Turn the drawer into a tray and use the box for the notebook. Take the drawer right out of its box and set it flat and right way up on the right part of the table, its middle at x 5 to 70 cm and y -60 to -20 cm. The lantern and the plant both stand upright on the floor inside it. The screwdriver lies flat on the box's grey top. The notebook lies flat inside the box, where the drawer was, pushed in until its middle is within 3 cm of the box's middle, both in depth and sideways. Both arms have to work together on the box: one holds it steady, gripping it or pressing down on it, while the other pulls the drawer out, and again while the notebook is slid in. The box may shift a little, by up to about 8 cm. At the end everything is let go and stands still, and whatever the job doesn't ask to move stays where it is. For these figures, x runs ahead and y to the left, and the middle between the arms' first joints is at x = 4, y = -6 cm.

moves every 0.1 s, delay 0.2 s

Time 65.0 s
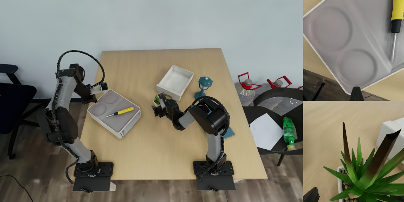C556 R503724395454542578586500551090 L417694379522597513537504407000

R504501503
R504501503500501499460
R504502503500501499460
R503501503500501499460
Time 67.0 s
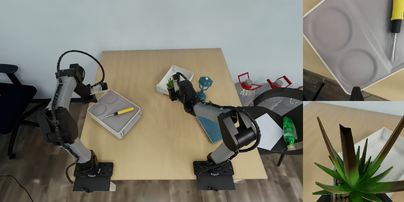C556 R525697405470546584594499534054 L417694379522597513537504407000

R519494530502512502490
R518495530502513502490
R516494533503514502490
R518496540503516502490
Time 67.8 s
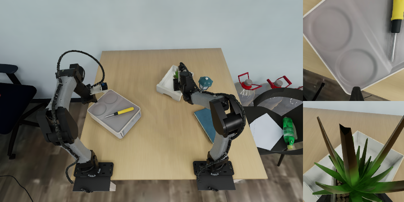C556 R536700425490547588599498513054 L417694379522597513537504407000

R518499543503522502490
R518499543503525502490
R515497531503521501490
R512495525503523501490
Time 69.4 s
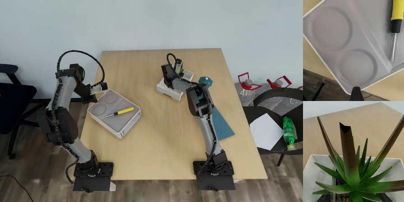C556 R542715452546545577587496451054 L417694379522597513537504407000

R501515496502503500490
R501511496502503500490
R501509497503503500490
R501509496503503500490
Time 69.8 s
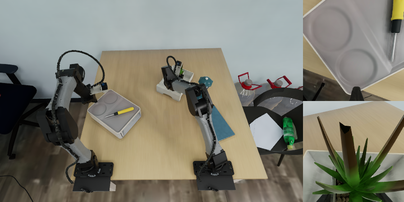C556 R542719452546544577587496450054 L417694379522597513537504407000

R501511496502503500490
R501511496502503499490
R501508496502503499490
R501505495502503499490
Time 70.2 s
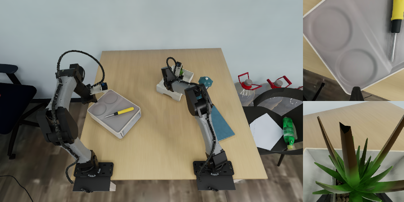C556 R542721452546544577587497450054 L417694379522597513537504407000

R502503495502503499490
R502503495502503499490
R501502495
R500502496
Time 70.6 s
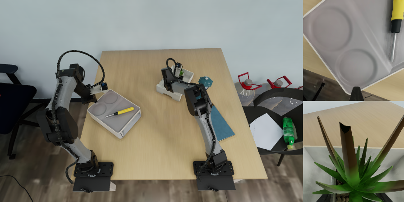C556 R542722452547543578586498450054 L417694379522597513537504407000

R499502497
R499502498
hold
hold
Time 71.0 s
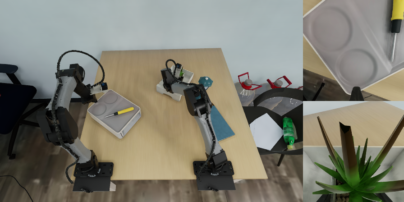C556 R542722451548541577585498448054 L417694379522597513537504407000

hold
R499501499499500500516
R499501499499500500516
R500501500499500500514
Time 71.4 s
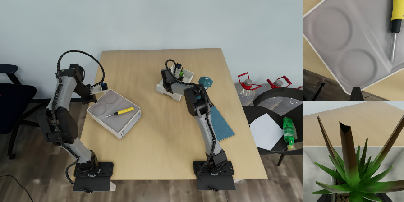C556 R542722451549541577585498448055 L417694379522597513537504407000

hold
hold
hold
R497487495
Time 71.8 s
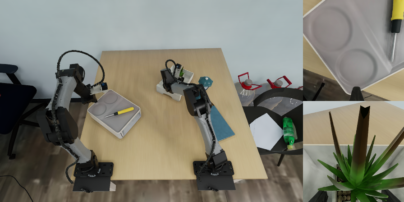C556 R542722451549542577585497448069 L417694379522597513537504407000

R493474489
R490459482
R488441477501499501500
R496424469501499503506
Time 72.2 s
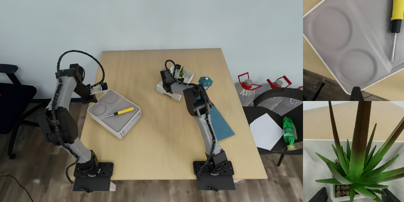C556 R541724449549543576585495448069 L417694379522597513537504407000

R505417462500499504506
R519424453497499504509
R527435449493498505507
R532448447490497504511
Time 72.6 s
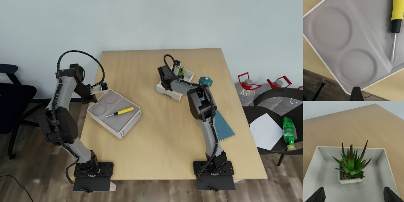C556 R539705440547545576586496449076 L417694379522597513537504407000

R535455447487497504507
R535467452488497504509
R536477456489498504506
R534485459489498504500
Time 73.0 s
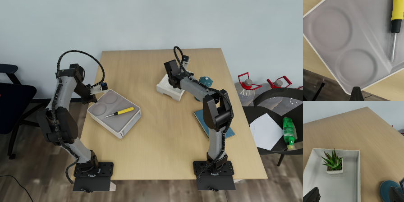C556 R546687424544552574587496451089 L417694379522597513537504407000

R524491470491498503500
R524496472493498504500
R525501473494498505500
R527503473494498505500
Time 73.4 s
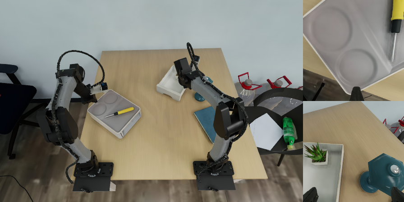C556 R555682414542559569587494452093 L417694379522597513537504407000

R524497478496497506500
R516494483498497505500
R512497489499496504500
R509500494500496504500
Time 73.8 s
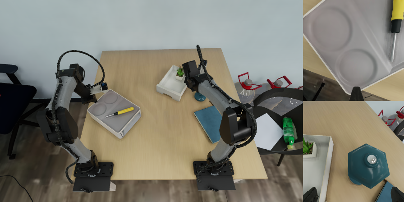C556 R563684406540565564587494451093 L417694379522597513537504407000

R509502497500497503500
R507499500502497503500
R506495502503497503500
R506494502503497504500
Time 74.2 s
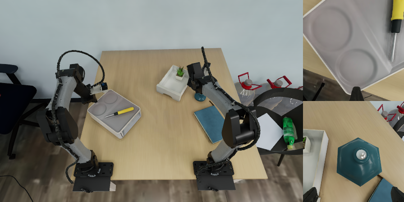C556 R567687404539569562587494452093 L417694379522597513537504407000

R506494502504498504500
R505493501504498503500
R503491501504498503500
R501488501504497502500
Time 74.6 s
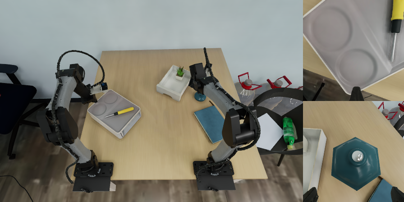C556 R569690404538570561588495452093 L417694379522597513537504407000

R501487501504498502500
R501487501504498502500
R501487501504498502500
R501488501504498502500
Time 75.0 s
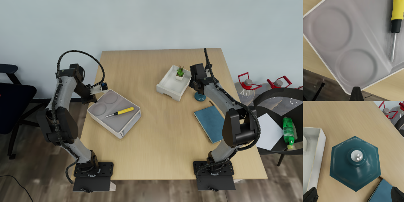C556 R569690404537570561588495453093 L417694379522597513537504407000

R500493500503499501500
hold
R499503500
R499503500
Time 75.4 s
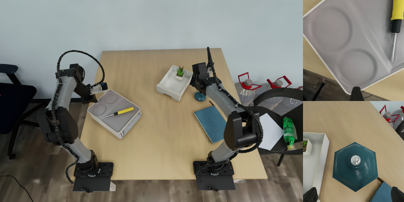C556 R569686404535568565589499454093 L417694379522597513537504407000

R499502500
R499502500
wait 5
R505511508
R509519517
R512528524
R513533527
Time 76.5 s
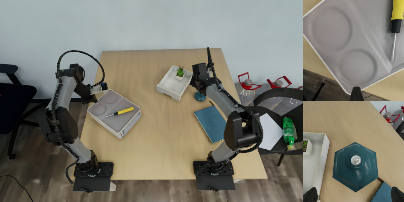C556 R570687405535568565588499453093 L417694379522597513537504407000

R509527525
R505519523
R501509516502498501500
R499504511
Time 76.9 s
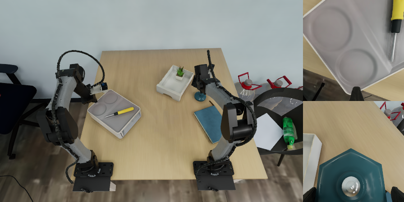C556 R575697411536569562588497452093 L417694379522597513537504407000

R499501506
R499501505
R500502504500499500460
R500502503500499500460
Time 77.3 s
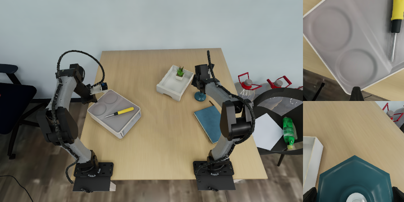C556 R575698414535568564588498453093 L417694379522597513537504407000

R500502503500499500460
R500502502500499500460
R500502502500500500460
R500487501
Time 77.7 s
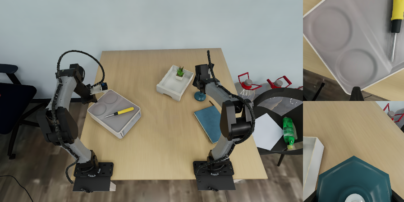C556 R575698414535568565589499454078 L417694379522597513537504407000

R500471500
R493450500499497500490
R487431500501494500490
R471427498502487499490
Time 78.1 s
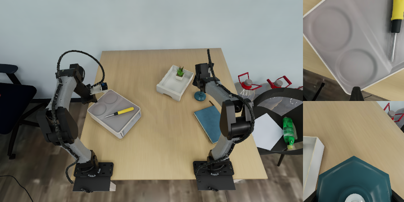C556 R575696415534569563589498454078 L417694379522597513537504407000

R458434493501481498490
R450451487500478498490
R450460486501478498490
R458466486503481499490
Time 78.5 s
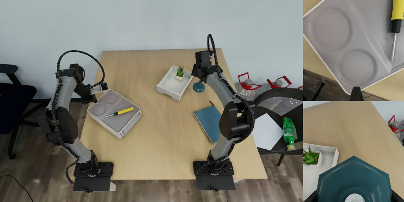C556 R567678418527568569594499465078 L417694379522597513537504407000

R459467492505483500490
R457465498507485502490
R453463503509486503490
R465469503508490503490
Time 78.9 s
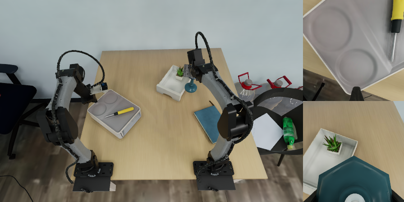C556 R553675416514570570599496484078 L417694379522597513537504407000

R469483513504496502490
R472491522502501501490
R468493530502504501490
R476492519502504501490
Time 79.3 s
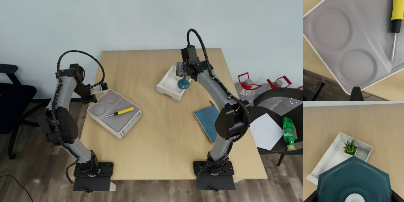C556 R542671420506567574600498494078 L417694379522597513537504407000

R483498516501506501490
R488502517501509501490
R487506523502511501490
R489517517501509501490
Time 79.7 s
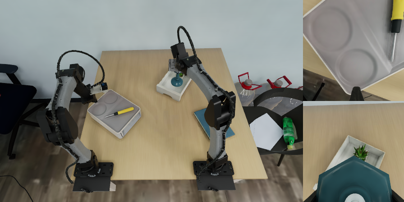C556 R533675429507569572600498493078 L417694379522597512537504407000

R493523507501507501490
R498510501503505501490
R499507501505504501490
R498503502507504502490
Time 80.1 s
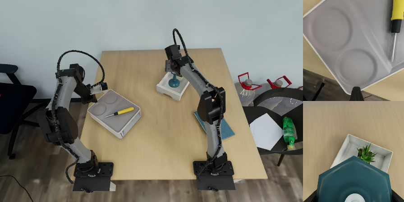C556 R531686434512572568599496487078 L417694379522597512537504407000

R498502502507503502490
R497497502507503502490
R496489503509502503490
R496488503509502503490
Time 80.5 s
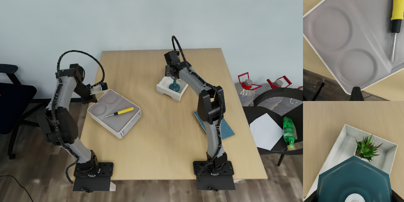C556 R531695434513574566599495486078 L417694379522597512537504407000

R498490500507502502490
R498492497504502501490
R499495495503502501490
R499496493
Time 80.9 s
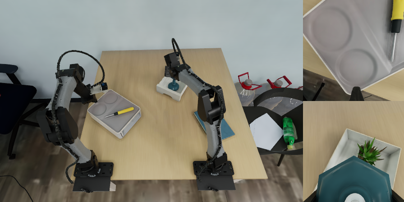C556 R531696436513570570599497485078 L417694379522597512537504407000

R500497493
R500499492
R500499491
R500498490
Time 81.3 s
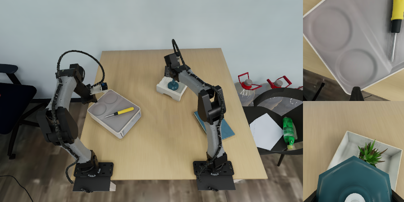C556 R531696437513568572599499484078 L417694379522597512537504407000

R500498491
R500498491
R500498491
R500498491
R500499491
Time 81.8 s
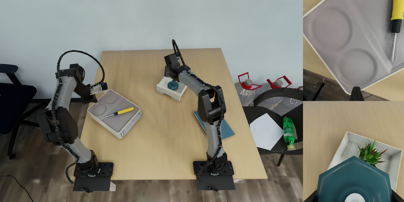C556 R531697437513568573599499484078 L417694379522597512537504407000

R500499492
R500499493
R500499495
R500499496
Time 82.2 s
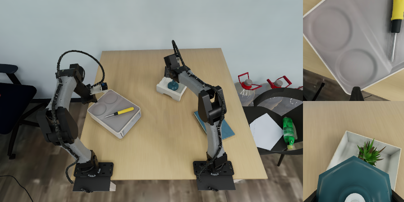C556 R531696436514567573598499482078 L417694379522597512537504407000

R500499498
hold
hold
hold
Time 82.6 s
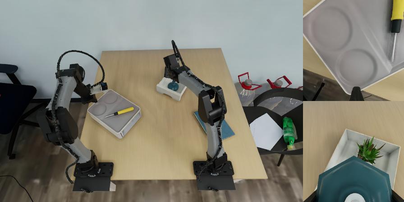C556 R531696435514568572598499482078 L417694379522597512537504407000

hold
R500499500500499500517
R500499500500499500517
R500499500500499500515
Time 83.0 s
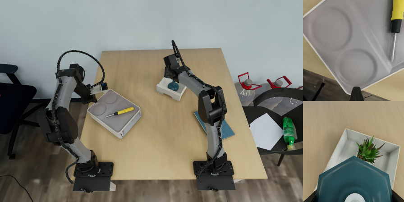C556 R531696434514568572598498482078 L417694379522597512537504407000

R499495504
R498493506503500501500
R499493506504500502500
R497483495504500502500
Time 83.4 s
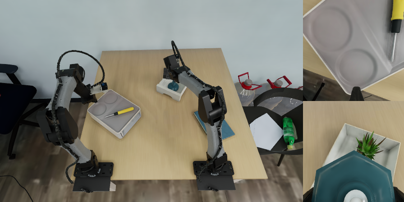C556 R531698433514571569599497483093 L417694379522597512537504407000

R496474484503501502500
R498466470502500501500
R501463462
R516479461497499500493
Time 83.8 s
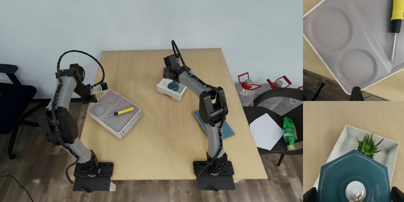C556 R530694431512569571599498485093 L417694379522597512537504407000

R530496466494498499493
R538511469491497498500
R530515480491497498500
R529515483492496499482
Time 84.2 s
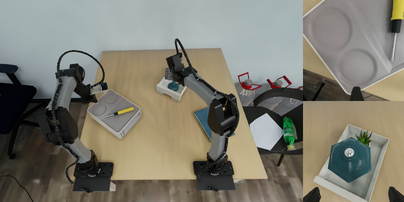C556 R532684419509569572599500488086 L417694379522597512537504407000

R529515483492494500482
R535518478491492500491
R528511486494494500500
R526510486494493500483
